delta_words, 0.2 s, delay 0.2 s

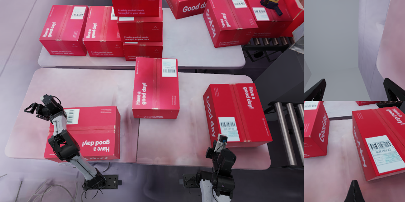R 343 961 203, 15 55 82, 98 1 -18, 0. L -733 1043 400, -98 19 -5, 19 98 -2, 94. Camera 1248, 1 91 42, 100 -1 0

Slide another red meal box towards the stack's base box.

R right 0 L right 22 up 2 away 18 cw 3 tipright 1 open 1
